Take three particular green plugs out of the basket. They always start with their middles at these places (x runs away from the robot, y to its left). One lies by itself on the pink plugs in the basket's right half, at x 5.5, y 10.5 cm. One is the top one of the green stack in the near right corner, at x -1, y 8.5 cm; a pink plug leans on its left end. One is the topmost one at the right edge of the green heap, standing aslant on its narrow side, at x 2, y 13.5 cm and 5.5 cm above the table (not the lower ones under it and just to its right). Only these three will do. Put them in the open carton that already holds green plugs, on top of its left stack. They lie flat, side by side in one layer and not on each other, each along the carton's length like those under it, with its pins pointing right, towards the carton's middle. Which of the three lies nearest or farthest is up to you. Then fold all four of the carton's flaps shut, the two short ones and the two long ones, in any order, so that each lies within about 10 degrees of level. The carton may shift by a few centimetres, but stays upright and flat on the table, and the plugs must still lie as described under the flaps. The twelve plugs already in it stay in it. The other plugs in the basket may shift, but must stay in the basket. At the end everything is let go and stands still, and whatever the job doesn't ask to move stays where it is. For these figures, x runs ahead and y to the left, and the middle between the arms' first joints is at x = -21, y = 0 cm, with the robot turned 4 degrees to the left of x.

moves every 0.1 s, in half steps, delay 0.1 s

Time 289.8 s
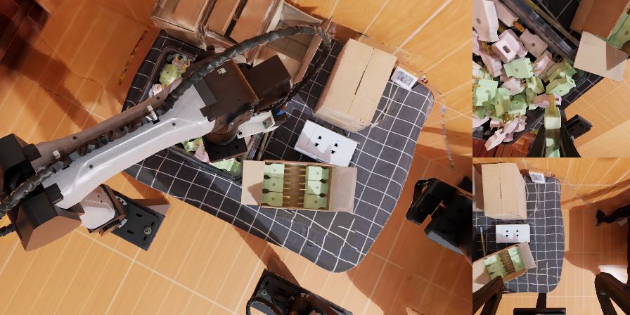C582 R577621252520589541590500455093 L496661277497599489527490404014

L628496456548536444490
L627492468547532443490
L626486475545530444490
L612484486538524447490
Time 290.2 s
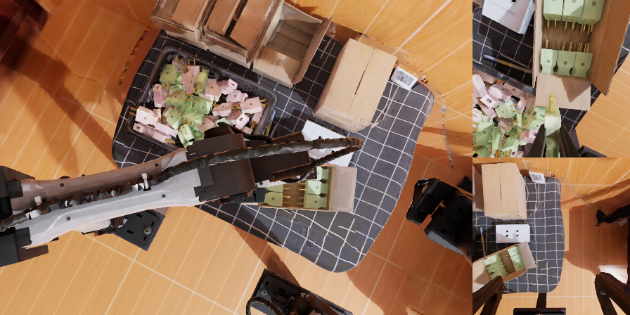C582 R577621252520589541590500455093 L511662264519598506501506400014

L600484490535520453490
L573494503527510464490
L552500510518504473490
L535496516512500480490
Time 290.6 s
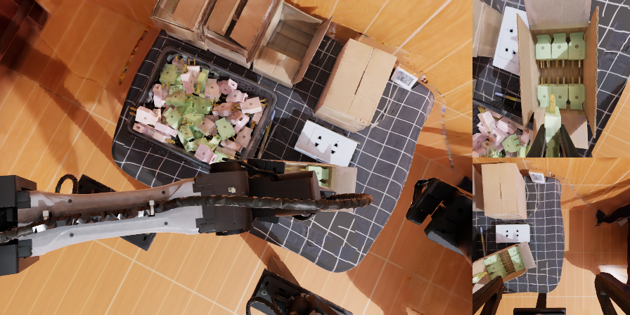C582 R577621252520589541590500455093 L522663260536592515491519402014

L526490516510498484490
L522486513509498487490
L517486512505498488490
L514488511506498490490
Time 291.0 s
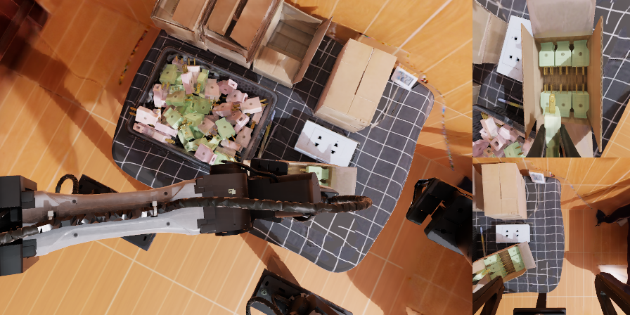C582 R577621252520589541590500455093 L524664261539590517492522403014

L513488509504498491490
L511490508505498493490
L508490507504498494490
L504494504
